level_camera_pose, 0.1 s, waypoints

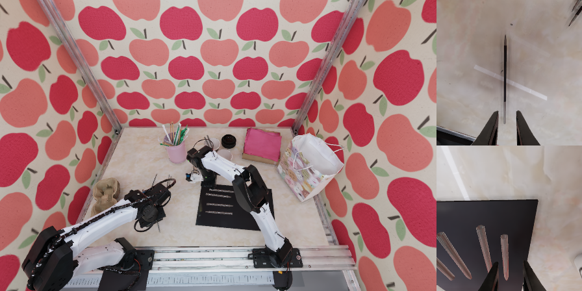R -17 846 425, 18 98 -2, 11 0 99, 25. L -264 848 258, -5 99 9, 89 0 46, 19. Camera 890, 1 78 63, 100 -1 0
R496711356518598498511500599025 L434712314495599509589500546019

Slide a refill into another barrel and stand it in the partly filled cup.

R496712356519598498511500599025 L434713315494599510589501547019
